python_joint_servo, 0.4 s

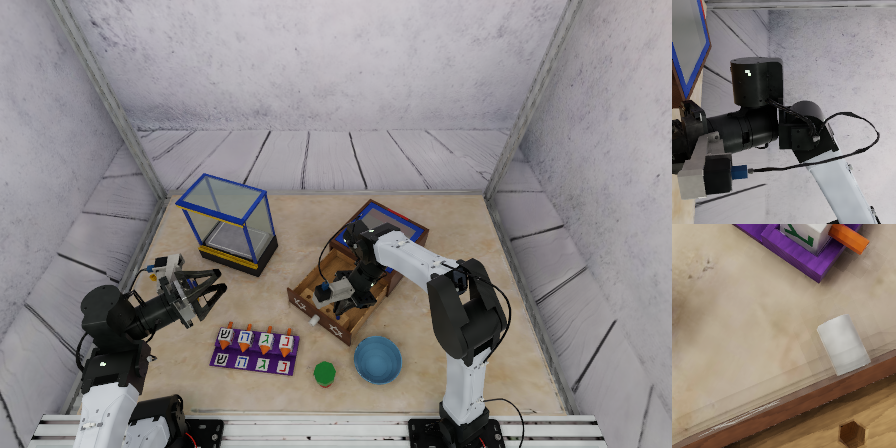R joints 30 109 82 -64 -35 -90, 255 -51 92, -30 49 -82, 87 49 -2, 8. L joints 11 33 26 5 65 -88, 220 188 283, 58 -81 -2, 1 -2 100, 49. Camera -141 -46 879, 65 0 -76, 0 -100 0
right.servo_j([0.517, 1.906, 1.423, -1.115, -0.605, -1.571])
right.gripper.move(0.008)
left.servo_j([0.197, 0.576, 0.462, 0.079, 1.137, -1.537])
left.gripper.move(0.049)

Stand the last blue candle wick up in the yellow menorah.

right.servo_j([0.530, 1.845, 1.671, -1.237, -0.651, -1.249])
right.gripper.move(0.002)
left.servo_j([0.201, 0.579, 0.465, 0.087, 1.135, -1.533])
left.gripper.move(0.050)
